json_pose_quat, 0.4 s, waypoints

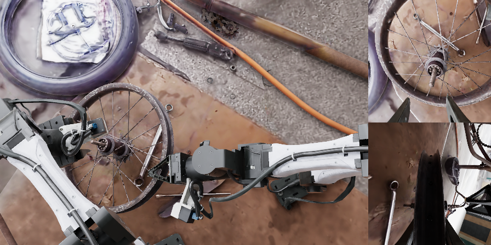R 170 110 146, 36 79 -49, 23 43 87, 31. L 307 227 192, -1 -45 -89, -98 16 -7, 45. Camera 28 116 1231, 20 -10 -97, -46 -89 0
{"right": {"position": [0.170, 0.110, 0.146], "rotation": [0.100, 0.195, 0.840, 0.496], "gripper": 0.031}, "left": {"position": [0.307, 0.227, 0.192], "rotation": [0.151, 0.625, -0.746, 0.176], "gripper": 0.045}}

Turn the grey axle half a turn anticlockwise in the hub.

{"right": {"position": [0.169, 0.115, 0.146], "rotation": [0.110, 0.172, 0.846, 0.493], "gripper": 0.000}, "left": {"position": [0.305, 0.217, 0.173], "rotation": [0.180, 0.613, -0.755, 0.151], "gripper": 0.044}}
